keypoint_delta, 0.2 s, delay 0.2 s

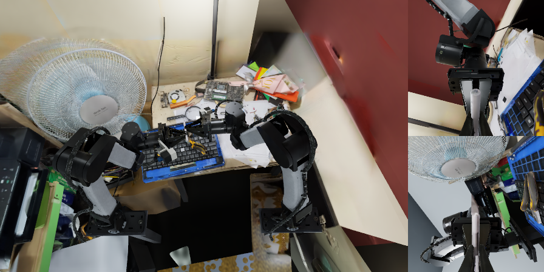R -78 758 433, -100 7 -2, 7 93 -36, 7. L -86 746 401, 98 1 19, 6 93 -36, 7. Camera 888, -2 88 47, 100 2 0

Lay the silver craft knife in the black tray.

R500500500499486505501514494 L500500500500494502500506498
